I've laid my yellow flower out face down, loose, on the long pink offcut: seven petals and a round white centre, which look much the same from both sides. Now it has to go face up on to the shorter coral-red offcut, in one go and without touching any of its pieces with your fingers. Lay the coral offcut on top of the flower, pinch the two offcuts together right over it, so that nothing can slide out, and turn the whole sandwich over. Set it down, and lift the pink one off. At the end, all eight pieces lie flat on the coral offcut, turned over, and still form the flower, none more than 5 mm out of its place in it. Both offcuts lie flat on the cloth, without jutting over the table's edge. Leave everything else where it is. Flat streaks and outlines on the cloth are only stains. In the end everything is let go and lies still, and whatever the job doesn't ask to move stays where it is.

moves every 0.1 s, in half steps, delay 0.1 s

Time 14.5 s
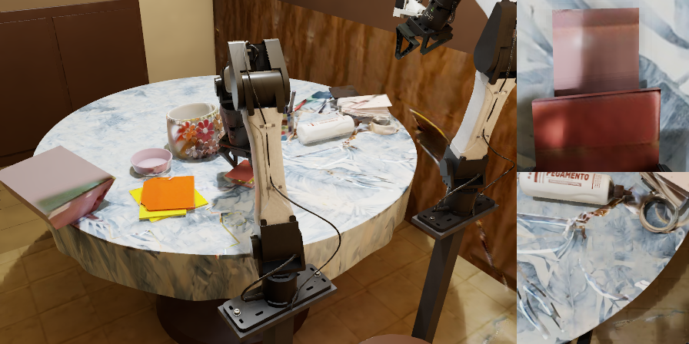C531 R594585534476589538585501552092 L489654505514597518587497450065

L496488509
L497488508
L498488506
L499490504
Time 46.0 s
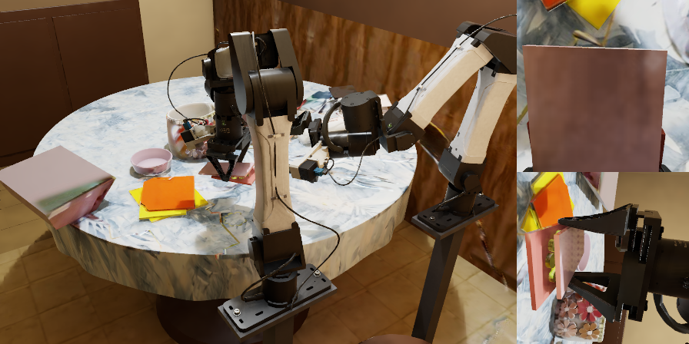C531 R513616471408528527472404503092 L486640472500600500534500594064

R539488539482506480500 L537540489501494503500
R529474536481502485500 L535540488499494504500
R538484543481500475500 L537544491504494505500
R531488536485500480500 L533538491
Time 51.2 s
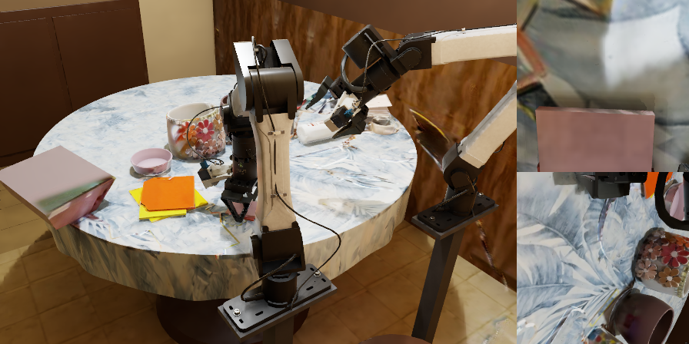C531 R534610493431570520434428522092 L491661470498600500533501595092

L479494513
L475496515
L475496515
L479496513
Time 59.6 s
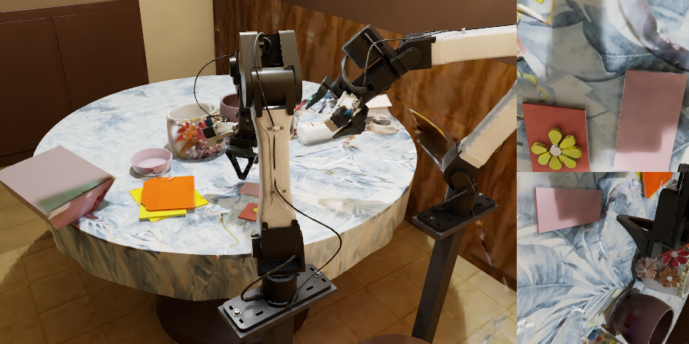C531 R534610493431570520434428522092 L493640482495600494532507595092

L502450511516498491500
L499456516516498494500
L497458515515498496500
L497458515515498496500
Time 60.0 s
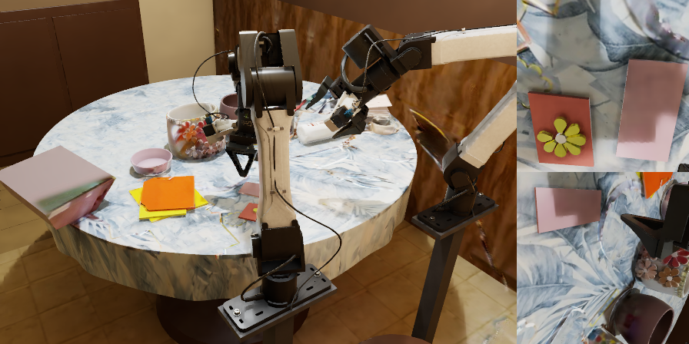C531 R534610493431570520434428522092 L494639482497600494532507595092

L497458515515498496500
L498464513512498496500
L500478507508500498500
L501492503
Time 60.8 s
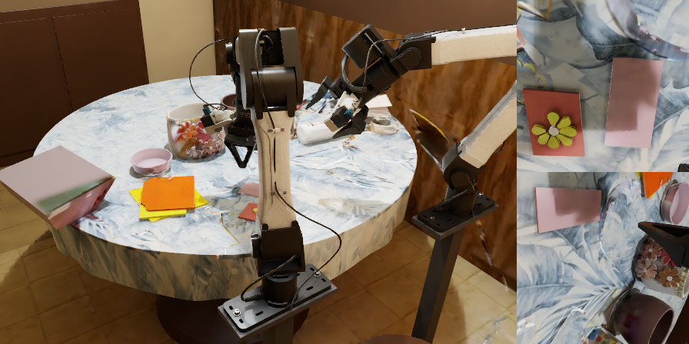C531 R534610493431570520434428522092 L494633484498600501531500595092

hold
hold
hold
hold
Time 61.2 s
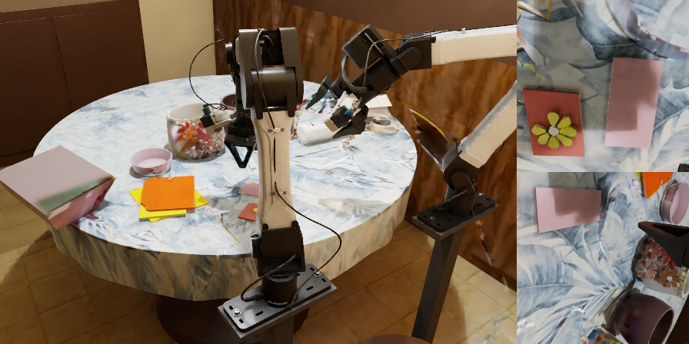C531 R534610493431570520434428522092 L493633484499600501531500595092

hold
hold
hold
hold
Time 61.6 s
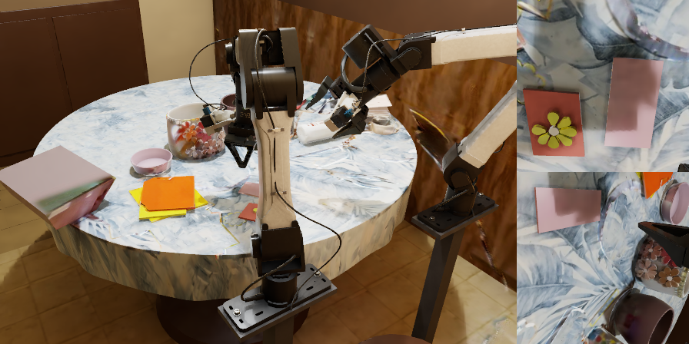C531 R534610493431570520434428522092 L493633484499600501531500595092

hold
hold
hold
hold
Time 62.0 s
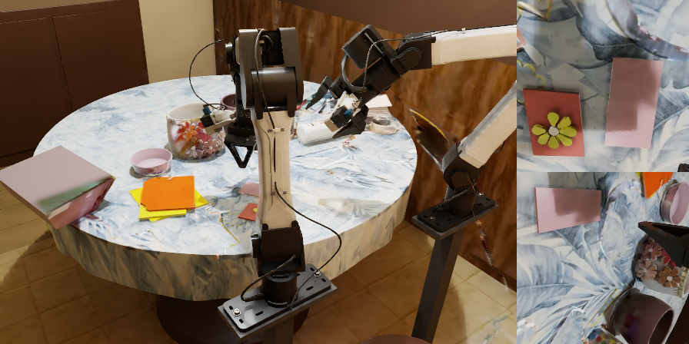C531 R534610493431570520434428522092 L493633484499600501531500595092

done
